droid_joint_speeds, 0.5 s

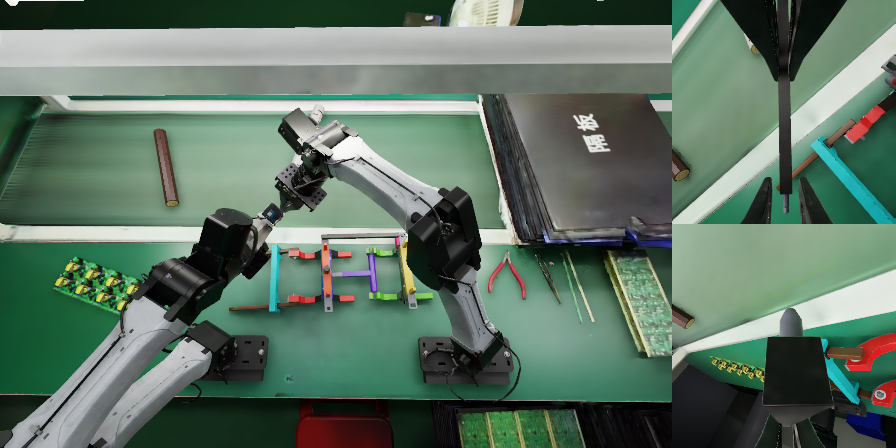R joints 43 129 117 -61 -31 80, 310 132 137, -16 54 -82, -57 -73 -37, 9. L joints -28 48 38 -43 -12 20, 228 187 155, 62 -10 -78, -58 -73 -37, 21. Camera 3 5 773, 38 2 -92, 1 -100 -2

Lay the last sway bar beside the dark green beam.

[0.00, 0.00, 0.00, 0.00, 0.00, 0.00, 1.00, -0.02, -0.02, -0.01, 0.01, -0.03, 0.00, 0.77]
